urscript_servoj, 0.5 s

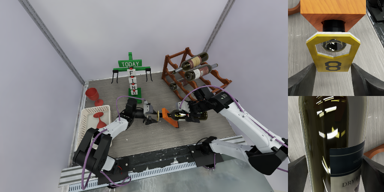R joints 20 67 65 -71 -19 -59, 198 -205 176, 16 41 -90, 98 -16 10, 74. L joints -33 92 43 24 66 24, 229 -14 141, -17 -97 -17, -99 17 0, 51. Camera -27 107 824, 53 -8 -84, -17 -99 -1
servoj([0.3482, 1.1612, 1.1395, -1.2329, -0.3352, -1.0310]) # right
rq_move(41) # right
servoj([-0.5676, 1.6040, 0.7483, 0.4150, 1.1434, 0.4143]) # left
rq_move(106) # left

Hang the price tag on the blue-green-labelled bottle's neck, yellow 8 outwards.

rq_move(56) # right
servoj([-0.5781, 1.6171, 0.7510, 0.4288, 1.1331, 0.4036]) # left
rq_move(127) # left
